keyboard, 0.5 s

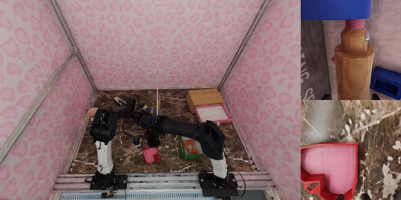R -15 795 300, -22 97 -9, -29 3 96, 21. L -10 798 480, 88 48 -2, 48 -88 0, 45. Camera 873, -1 77 64, 100 2 0

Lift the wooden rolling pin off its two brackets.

-
